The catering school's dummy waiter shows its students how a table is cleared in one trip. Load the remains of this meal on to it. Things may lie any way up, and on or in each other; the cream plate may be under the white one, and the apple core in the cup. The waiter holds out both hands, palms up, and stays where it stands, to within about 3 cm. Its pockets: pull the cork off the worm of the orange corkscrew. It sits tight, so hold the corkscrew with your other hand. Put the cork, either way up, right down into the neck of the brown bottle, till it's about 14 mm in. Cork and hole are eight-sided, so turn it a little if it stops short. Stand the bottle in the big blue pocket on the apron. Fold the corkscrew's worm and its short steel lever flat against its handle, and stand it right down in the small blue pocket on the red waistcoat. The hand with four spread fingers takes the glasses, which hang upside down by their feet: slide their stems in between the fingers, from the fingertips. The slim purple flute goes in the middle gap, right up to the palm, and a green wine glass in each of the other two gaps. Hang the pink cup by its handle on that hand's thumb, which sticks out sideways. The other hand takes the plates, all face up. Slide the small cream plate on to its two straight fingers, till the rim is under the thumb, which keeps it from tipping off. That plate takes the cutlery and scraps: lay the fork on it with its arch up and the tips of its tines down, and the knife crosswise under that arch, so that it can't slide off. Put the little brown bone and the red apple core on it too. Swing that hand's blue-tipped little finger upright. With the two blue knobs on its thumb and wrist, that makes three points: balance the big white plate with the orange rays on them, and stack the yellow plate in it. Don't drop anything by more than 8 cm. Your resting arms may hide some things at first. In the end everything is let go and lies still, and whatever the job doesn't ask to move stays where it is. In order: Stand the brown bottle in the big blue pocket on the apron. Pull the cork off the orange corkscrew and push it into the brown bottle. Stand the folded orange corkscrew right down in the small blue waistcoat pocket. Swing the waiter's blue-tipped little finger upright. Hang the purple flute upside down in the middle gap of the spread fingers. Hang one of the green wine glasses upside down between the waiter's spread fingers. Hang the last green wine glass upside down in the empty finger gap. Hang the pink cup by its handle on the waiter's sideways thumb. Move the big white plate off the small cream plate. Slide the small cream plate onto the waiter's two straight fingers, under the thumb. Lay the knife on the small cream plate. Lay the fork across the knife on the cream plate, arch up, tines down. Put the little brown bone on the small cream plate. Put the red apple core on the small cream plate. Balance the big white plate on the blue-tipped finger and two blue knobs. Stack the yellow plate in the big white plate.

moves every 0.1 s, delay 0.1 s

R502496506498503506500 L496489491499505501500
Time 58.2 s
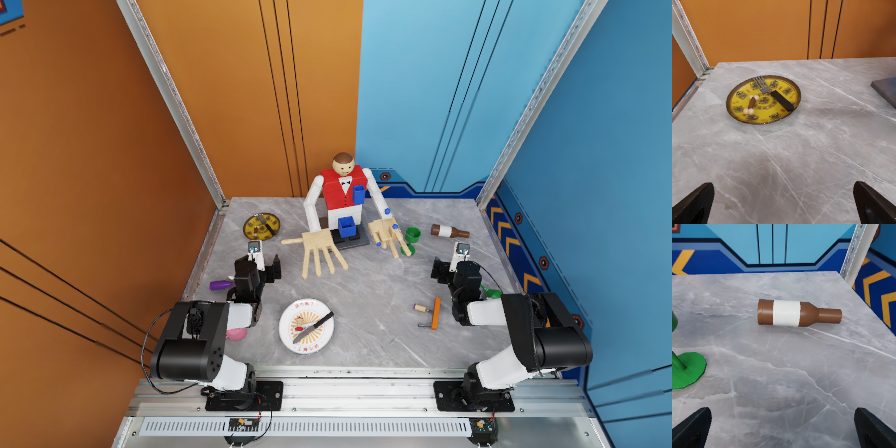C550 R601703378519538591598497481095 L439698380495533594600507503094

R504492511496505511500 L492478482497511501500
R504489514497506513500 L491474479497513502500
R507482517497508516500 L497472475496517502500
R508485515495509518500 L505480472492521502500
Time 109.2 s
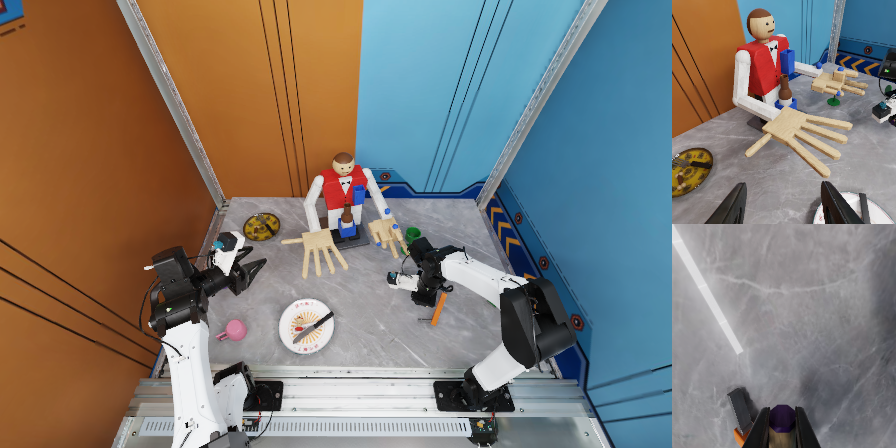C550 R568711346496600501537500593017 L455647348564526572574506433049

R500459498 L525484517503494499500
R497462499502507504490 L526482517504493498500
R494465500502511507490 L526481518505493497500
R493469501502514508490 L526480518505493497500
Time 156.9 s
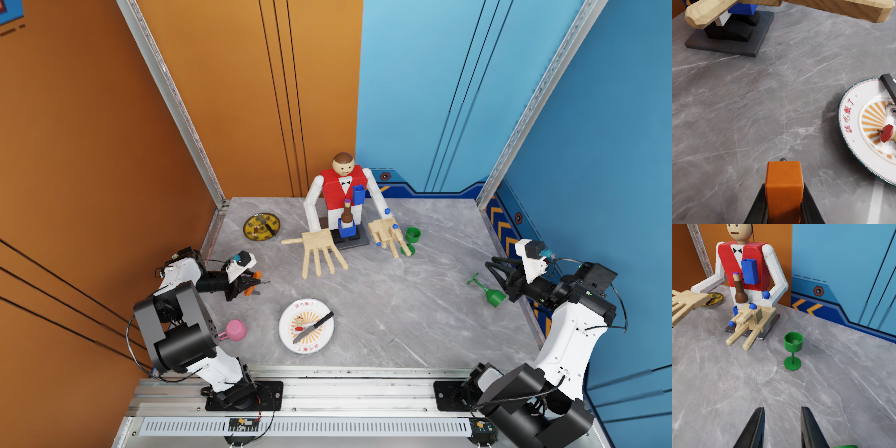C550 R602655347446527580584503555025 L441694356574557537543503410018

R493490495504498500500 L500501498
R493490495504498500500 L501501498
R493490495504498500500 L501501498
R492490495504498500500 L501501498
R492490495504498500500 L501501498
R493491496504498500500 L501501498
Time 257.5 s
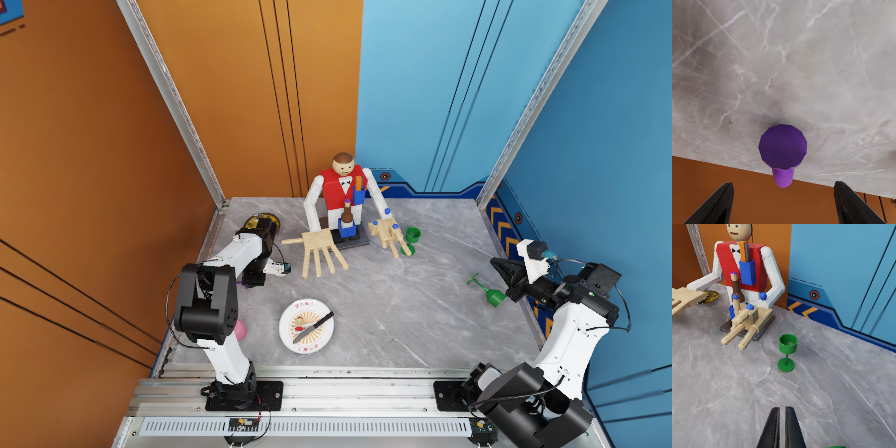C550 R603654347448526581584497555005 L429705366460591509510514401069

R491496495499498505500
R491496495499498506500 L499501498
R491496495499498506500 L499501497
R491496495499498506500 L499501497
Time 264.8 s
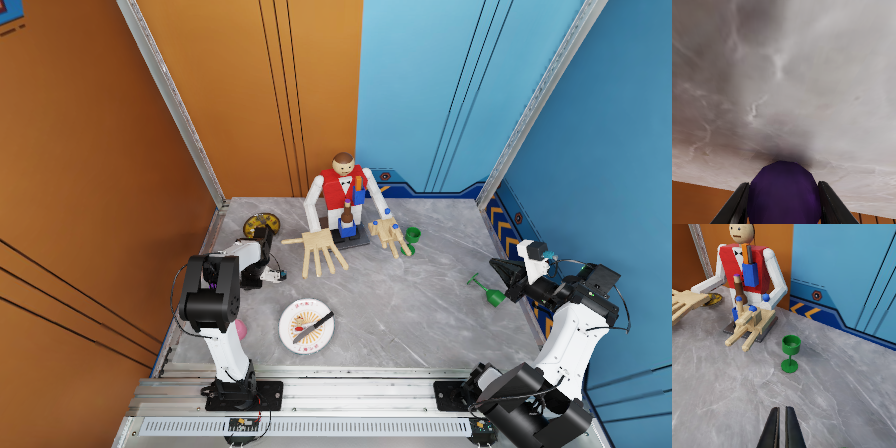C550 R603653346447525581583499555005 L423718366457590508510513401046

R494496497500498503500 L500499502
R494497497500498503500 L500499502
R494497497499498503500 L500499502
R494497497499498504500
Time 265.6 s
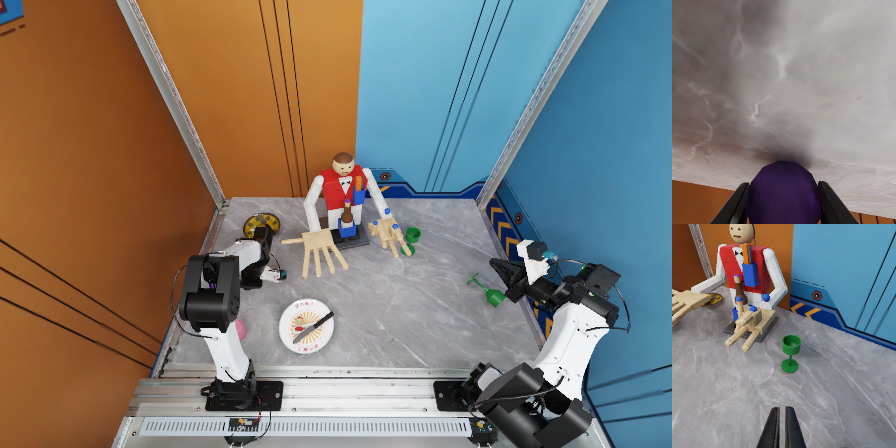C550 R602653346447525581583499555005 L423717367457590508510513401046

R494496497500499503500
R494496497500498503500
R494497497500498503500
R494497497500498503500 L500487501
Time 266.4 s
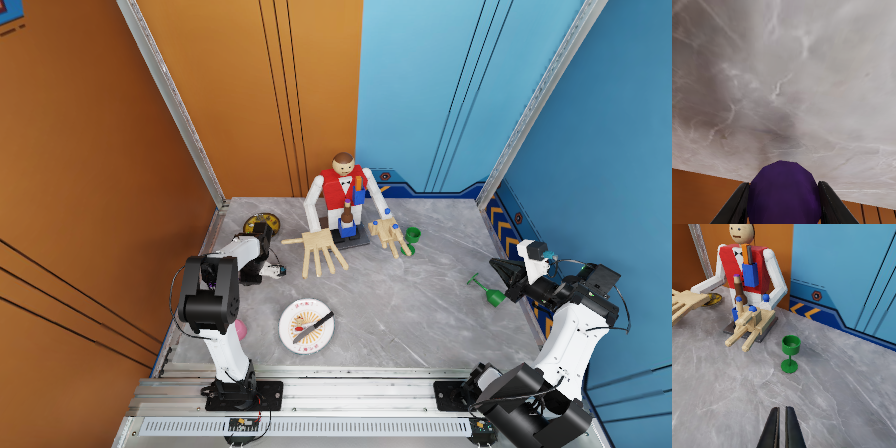C550 R602653346447525581583499555005 L423711368458590509510515402046

R494497497500498503500 L531439465509495483490
R494497497500498503500 L538448459509495480490
R494497497499499504500 L543455456509496477490
R494497497499499504500 L545464457508496476490
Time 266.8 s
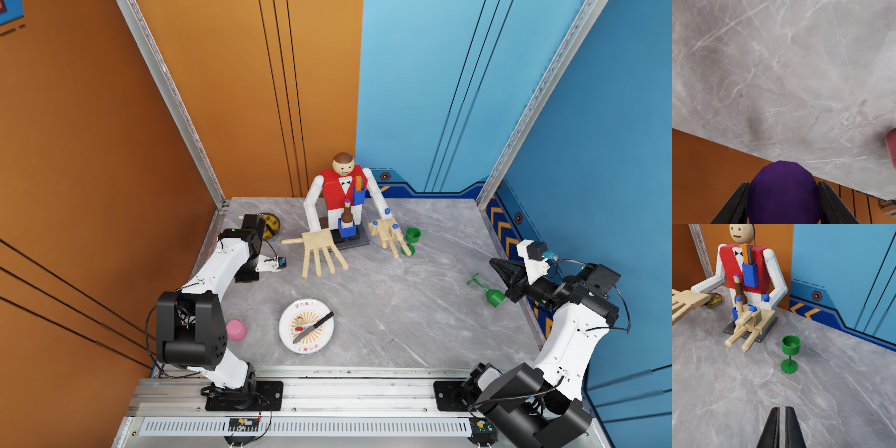C550 R602653346447525581583499555005 L430692360471594520517525405046

R494496497499499504500 L546471457507496475490
R494497497500499503500 L546481460506497474490
R494497498500499503500 L546487464505498474490
R494497498500498503500 L535493473503499480490
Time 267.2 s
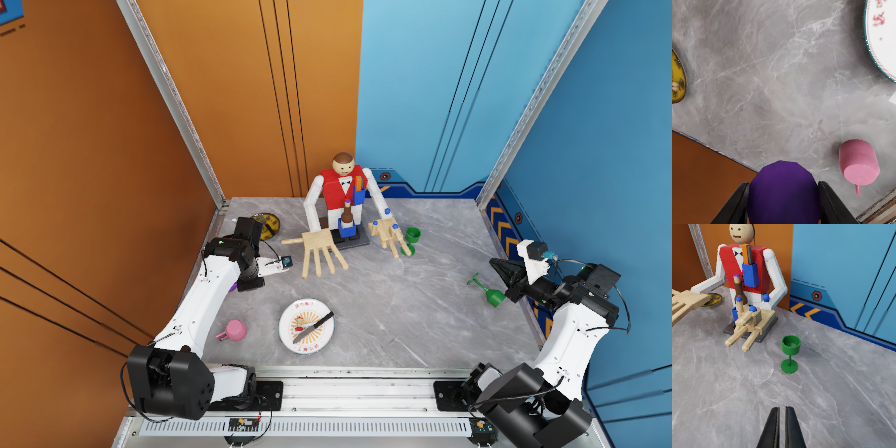C550 R602653346447525581583499555005 L442680349491595530526532409046

R494497497499498503500 L538492479504499479490
R494497497499498504500 L541492481505500478490
R494497497499498504500 L534494484504500481490
R495496498500499503500 L538491486505500479490
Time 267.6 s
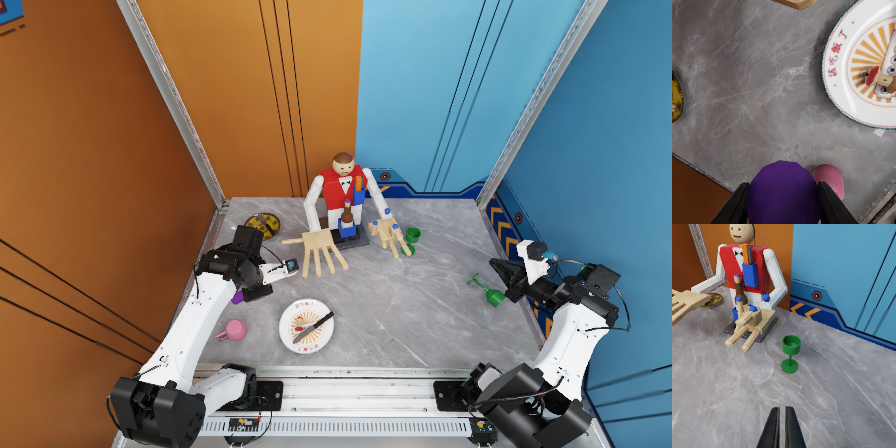C550 R602654346447525581583499555005 L451677343508593535532531410046

R495496498500499503500 L542490489505500477490
R495496498500499503500 L536494492504501481490
R495496498500498503500 L539491493504501479490
R494496497500498503500 L543489495505501476490
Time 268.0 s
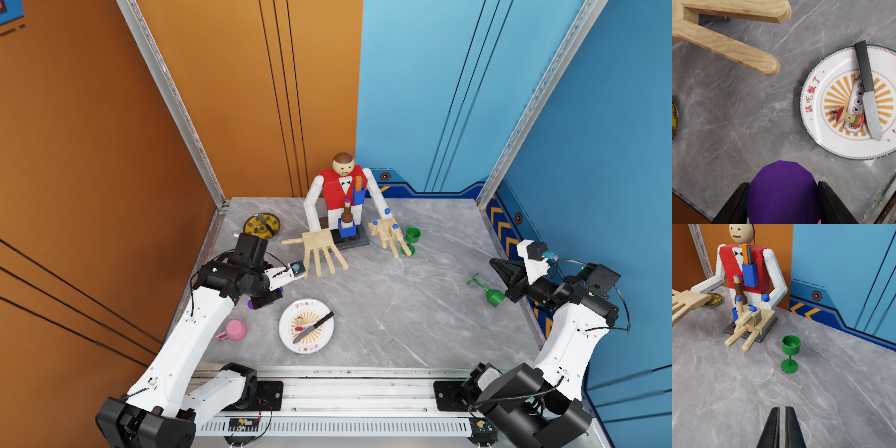C550 R602653346447525581583499555005 L461675339524589538537528411046

R494496497500498503500 L536492496504502480490
R494496498500499503500 L539490496504502477490
R495496498500499503500 L544488498504502475490
R495496498500499503500 L552489498503504472490
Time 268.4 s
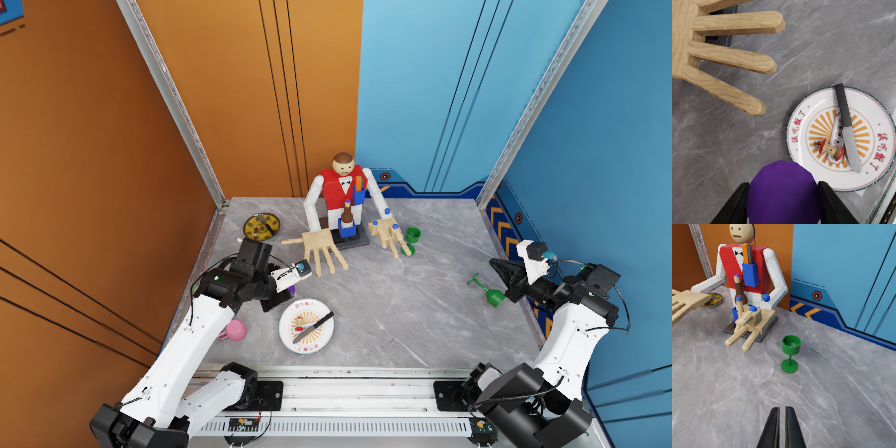C550 R602653346447525581583499555005 L470674338539583540541523412046

R494497497499498503500 L556488500503504469490
R494497497499498503500 L554489504503504468490
R494496497499498504500 L554489505503504467490
R495496498500499503500 L549491508504504467490
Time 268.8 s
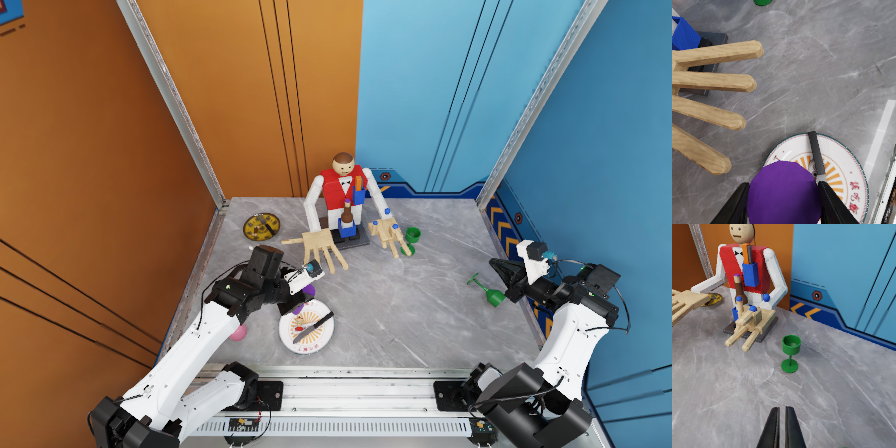C550 R602654346447525581583500555005 L484676337558572537543512411046

R495495498500499503500 L544491509505504469490
R495495498500499503500 L535489509505504474490
R495496498500499503500 L525484512506504480490
R495496498500499503500 L517483514506504486490
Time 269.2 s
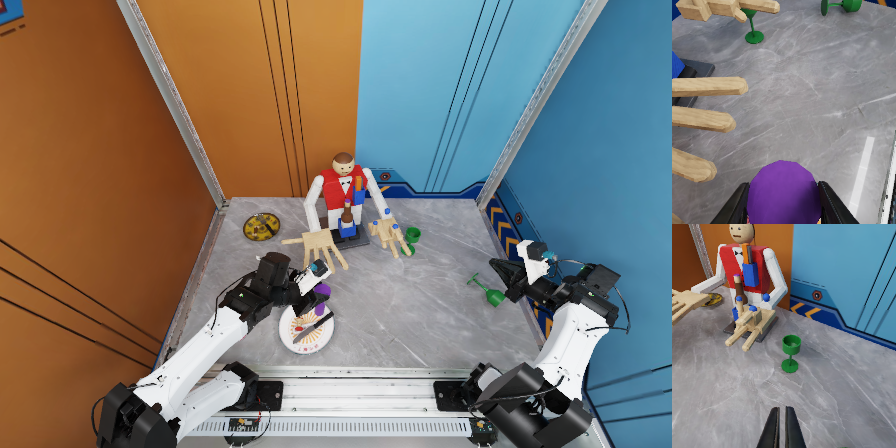C550 R602654346447525581583500555005 L494679339573558537544501410046

R495496498500499503500 L510486514506503490490
R494496497500498503500 L506489512505503492490
R494496497500498503500 L505489510505503493490
R494496497500498503500 L505489509505503494490
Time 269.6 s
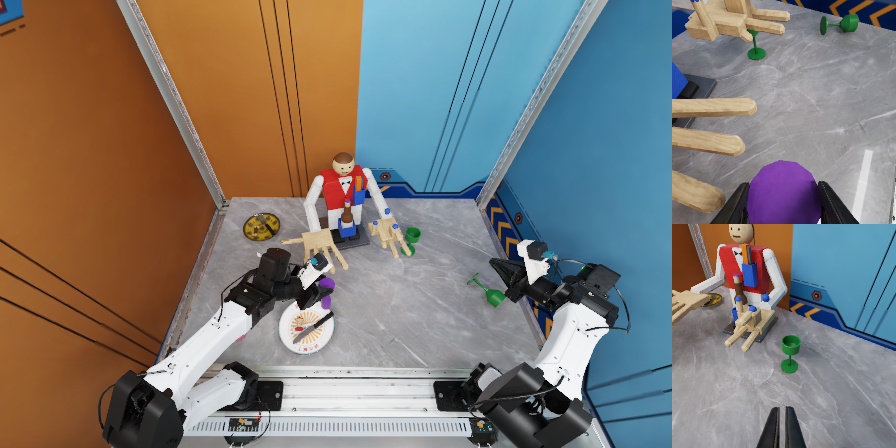C550 R603654346447525581583499555005 L496678343576553537544499410046

R494496497500499503500 L505489508505504495490
R494496497500499503500 L504488509505504495490
R494496497500499503500 L505486507506504495490
R494496497500499503500 L506484505507504495490
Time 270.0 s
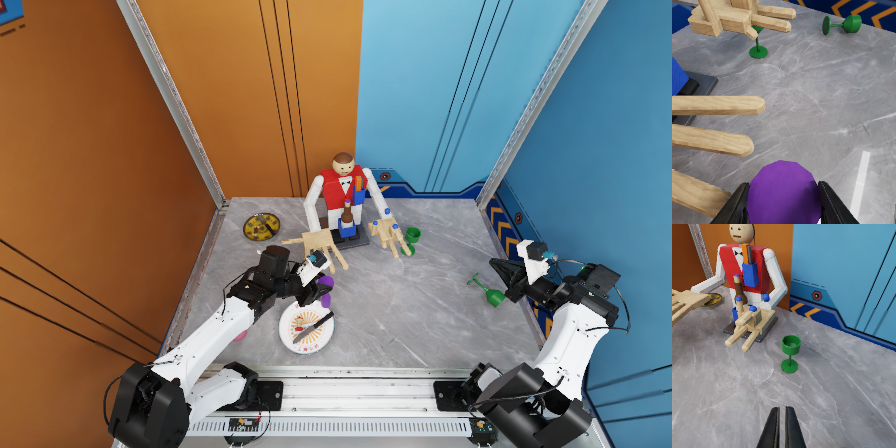C550 R602653346447525581583499555005 L495680345577553536545496411046

R495497498499498503500 L507483502508504495490
R495497498499498503500 L506483502507504495490
R495497498499498504500 L506484502507503496490
R495495498500499503500 L506485502507503496490
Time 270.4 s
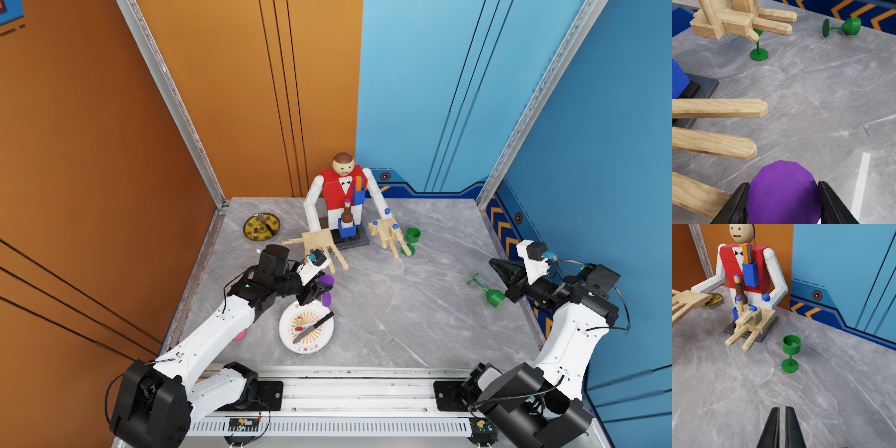C550 R602654346447525581583500555005 L495679346577552536544497410046

R494495497500499503500 L506485502507503496490
R494494497 L505485502507503496490
R494495497 L505485501506503496490
R495495498500499503500 L505485501506503496490
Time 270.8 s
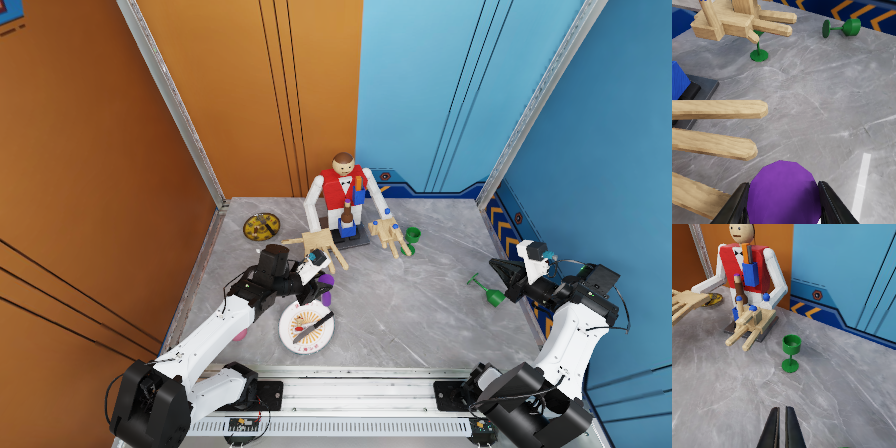C550 R602654346447525581583500555005 L495679346577552536544497410046

R495495498500499503500 L505486501506503496490
R494495497500499503500 L505485501506503496490
R494495497500499503500 L505486501506503496490
R494495497 L505486501506503496490
R494496498500498503500 L505486501506503496490
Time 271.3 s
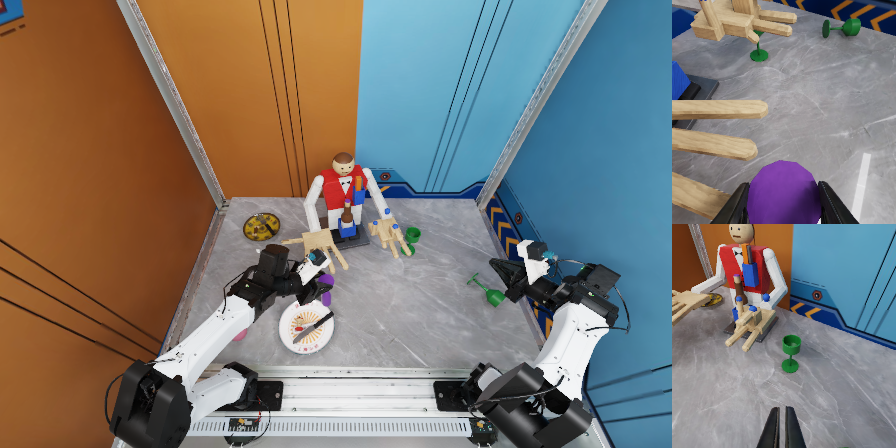C550 R602654346447525581583500555005 L495679346577552536544497410046

R495496498500498503500 L505486501506503496490
R495496498500498503500 L505486501506503496490
R495496498500498503500 L505487501506503497490
R494495498500499503500 L503489501505502498490
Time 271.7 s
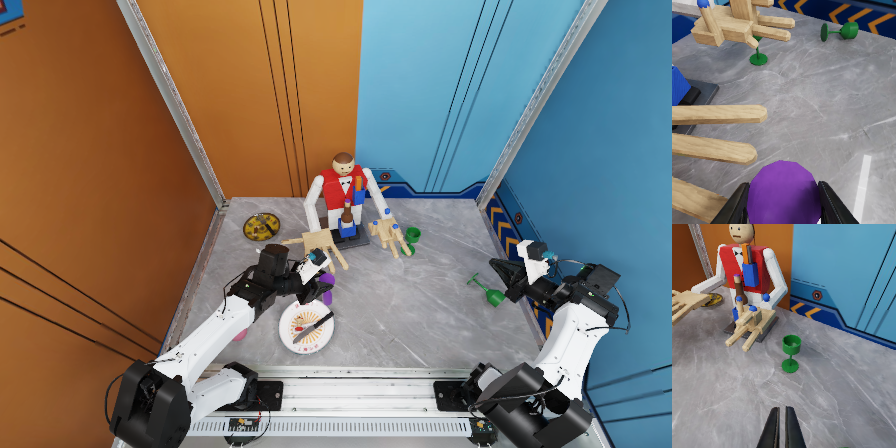C550 R602654346447525581583500555005 L496678346579550536543498410046

R494495497500499503500 L502492500504501498490
R494495497500499503500 L501493500503501499490
R494496497500498503500 L501494500
R495496497500498503500 L501495499
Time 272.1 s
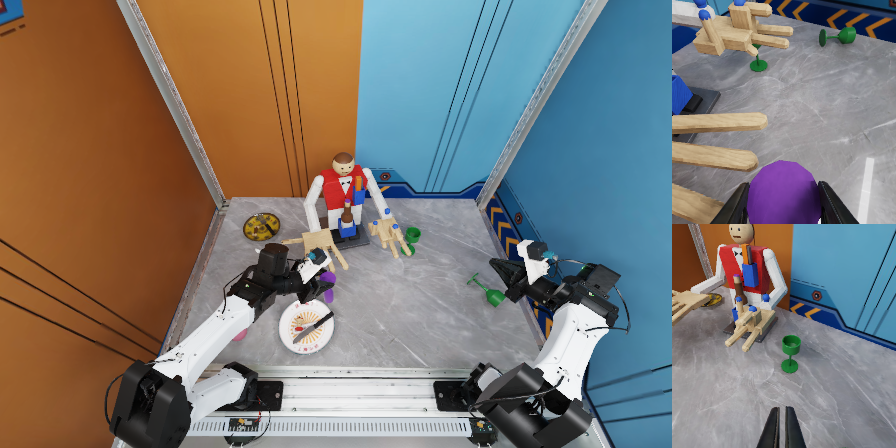C550 R602654346447525581583500555005 L496677347580548536542499409046

R494496497500498503500 L501495499
R495496498500499503500 L501495499
R495496498500499503500 L501495499
R495496498500499503500 L501495499
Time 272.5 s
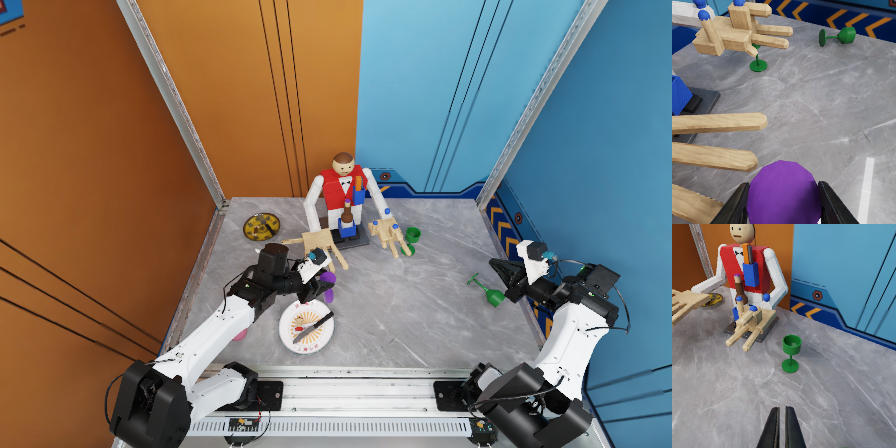C550 R602654346447525581583500555005 L496677347580548536542499409046

R495496498500499503500 L500495500
R494496497500499503500 L500497500
R494496497500499503500
R494496497500498503500
